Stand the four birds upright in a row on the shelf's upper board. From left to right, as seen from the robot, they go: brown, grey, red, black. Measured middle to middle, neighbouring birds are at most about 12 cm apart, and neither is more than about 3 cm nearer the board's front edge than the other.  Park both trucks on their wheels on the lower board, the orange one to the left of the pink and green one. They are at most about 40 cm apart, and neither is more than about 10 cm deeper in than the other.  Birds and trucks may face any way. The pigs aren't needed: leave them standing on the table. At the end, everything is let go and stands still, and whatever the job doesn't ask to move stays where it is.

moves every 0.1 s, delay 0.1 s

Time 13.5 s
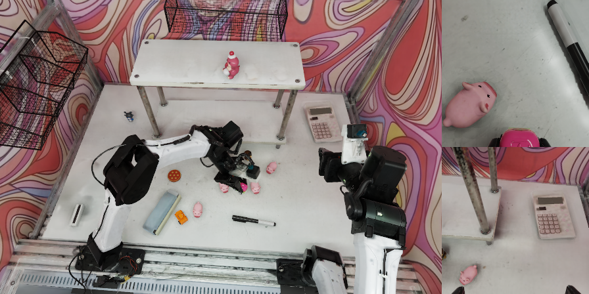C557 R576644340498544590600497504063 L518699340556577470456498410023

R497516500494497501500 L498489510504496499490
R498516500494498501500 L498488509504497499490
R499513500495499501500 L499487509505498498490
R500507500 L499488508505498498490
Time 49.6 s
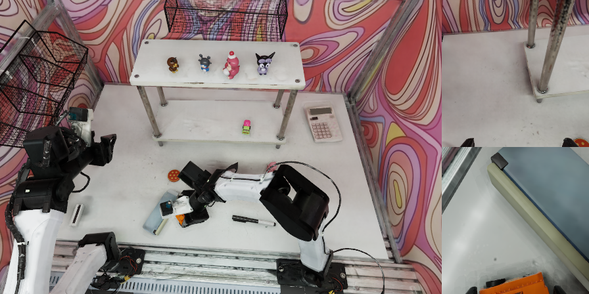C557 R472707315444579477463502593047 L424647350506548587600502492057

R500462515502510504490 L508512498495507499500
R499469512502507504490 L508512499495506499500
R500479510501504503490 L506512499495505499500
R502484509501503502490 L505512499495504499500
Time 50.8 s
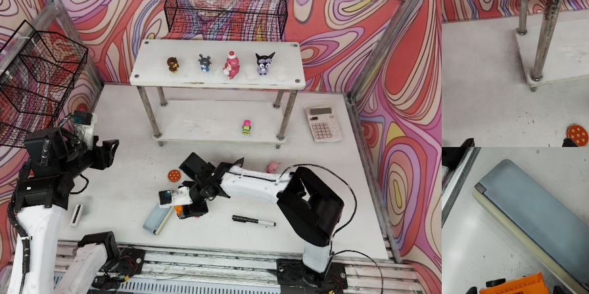C557 R472697319439577483471498596047 L425651349513552584599500485057

R501502499 L500498500
R501502499 L500498500
R501502499 L500498500
R501502499 L500498500
R501502499
R500502499
R501502499
R501488516499514501490
R503475532499528503490
R505466550499541505490
R506462562500549507490
R506469567501551507490
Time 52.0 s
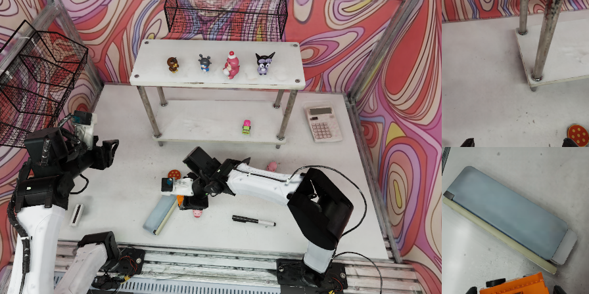C557 R474689329435576502502498600046 L425651349513552584599501485057

R507477569501552506490
R508480570502553506490
R507476573504554507490
R505475577506554508490
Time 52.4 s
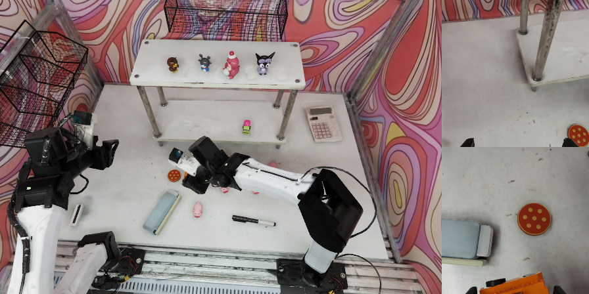C557 R478684345443575534549499587046 L425651349512552584599501485057

R506481579507554507490
R509492578506554504490
R513499575506554502490
R514503573505552501490
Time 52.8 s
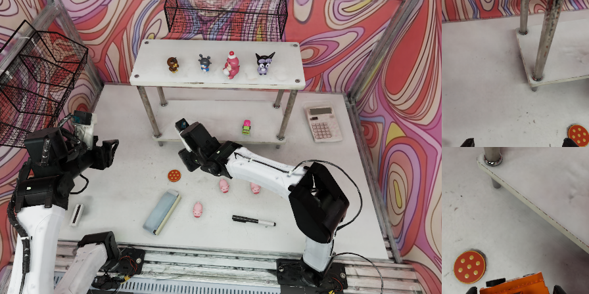C557 R477679367463569562585498553046 L425651349512552584599501485057

R515506570505550499490
R512510564505543499490
R509515556504537498490
R505522543503527498490
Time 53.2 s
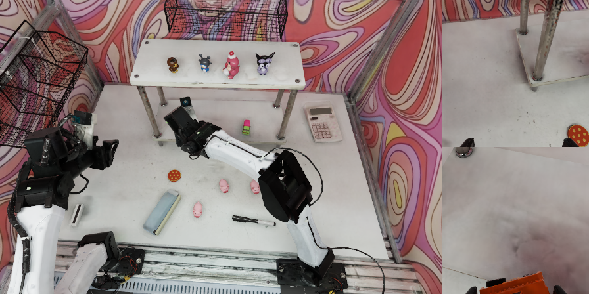C557 R475678388490566575599499514046 L425651349512552584599501485057

R500526535502519498490
R501531523502512498490
R501532517502508498490
R503528511501506498490
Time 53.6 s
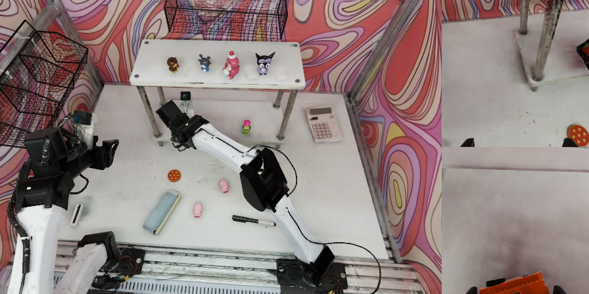C557 R474685396499565576600499501046 L425651349512552584599501485057

R503522509502504498490
R502515509503504499490
R502511509503503499490
R503511508503503499514
